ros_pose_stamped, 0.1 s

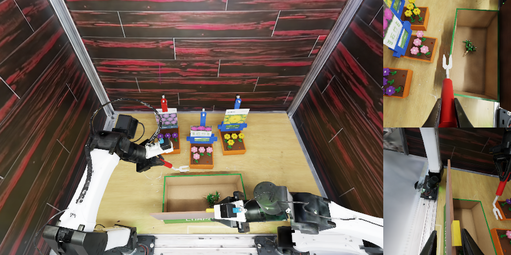R 43 -13 316, 6 88 -47, 98 5 22, 33. L 235 169 282, 16 -61 -77, -98 -17 -7, 18. Camera -116 53 914, 63 0 -78, 0 -100 0
right_pose: {position: {x: 0.0432, y: -0.0129, z: 0.3158}, orientation: {x: -0.552, y: -0.658, z: -0.416, w: 0.300}}
right_gripper: {position: 0.0326}
left_pose: {position: {x: 0.2349, y: 0.1688, z: 0.2818}, orientation: {x: 0.714, y: -0.615, z: 0.277, w: 0.190}}
left_gripper: {position: 0.0177}

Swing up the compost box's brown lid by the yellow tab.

right_pose: {position: {x: 0.0432, y: -0.0129, z: 0.3159}, orientation: {x: -0.552, y: -0.658, z: -0.416, w: 0.301}}
right_gripper: {position: 0.0324}
left_pose: {position: {x: 0.2506, y: 0.1805, z: 0.2934}, orientation: {x: 0.723, y: -0.581, z: 0.311, w: 0.210}}
left_gripper: {position: 0.0034}
